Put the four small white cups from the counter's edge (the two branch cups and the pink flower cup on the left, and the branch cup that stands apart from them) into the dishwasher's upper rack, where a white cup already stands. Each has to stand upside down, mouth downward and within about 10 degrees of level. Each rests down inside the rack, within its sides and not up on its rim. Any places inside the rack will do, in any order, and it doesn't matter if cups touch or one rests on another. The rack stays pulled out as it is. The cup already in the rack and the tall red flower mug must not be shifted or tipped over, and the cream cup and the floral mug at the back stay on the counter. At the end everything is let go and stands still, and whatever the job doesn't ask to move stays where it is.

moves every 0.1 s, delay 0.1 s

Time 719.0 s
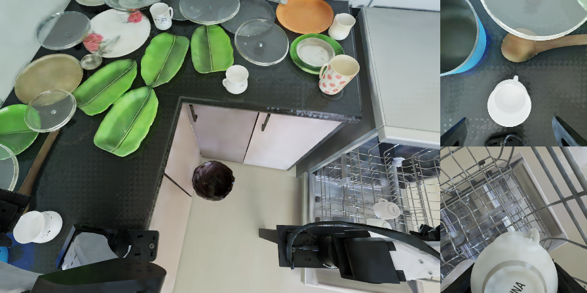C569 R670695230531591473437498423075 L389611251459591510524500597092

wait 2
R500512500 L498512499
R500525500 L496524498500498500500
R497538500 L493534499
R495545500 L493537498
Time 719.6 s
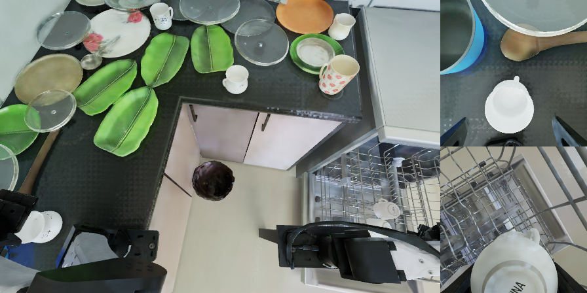C569 R671700230532590472436499423075 L388617251460591510524500597092

R496541500 L495531498
R497535501 L497525499
R499524501 L497513500
R500518501 L498506500
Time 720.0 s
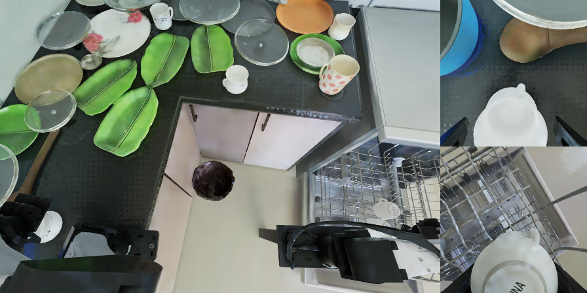C569 R669714230531591472436498423075 L387627250460591509522500597092

R501509501 L497501500
R501504501 L497500501
R497504502501499501516 L497500501500500500495
R496504502501499501516 L497500501500500500495
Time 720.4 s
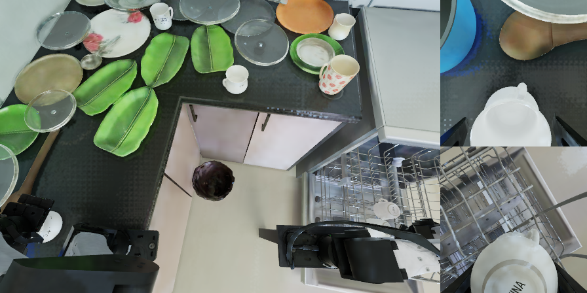C569 R670717229532590472436499423078 L387628250460591509522500598091

R499496502501499501510 L497500501500500500491
R503487502 L497499501500500501491
R508468501 L498499500500500501491
R514450501 L499499500500500500491
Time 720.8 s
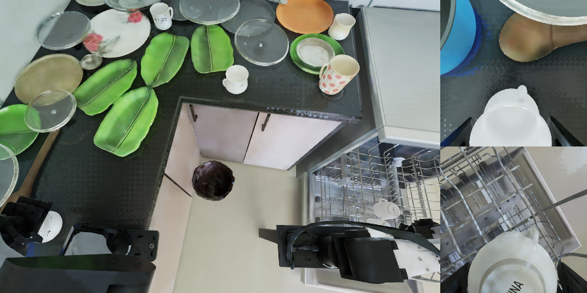C569 R669717229530591471436497423091 L387628250460591509522500598079

R508427509504497500500 L500491500500500500491
R497416518507494502500 L500482500500500500491
R466421528511491506500 L500463500500500501491
R445430536514489509500 L496444501501500504495
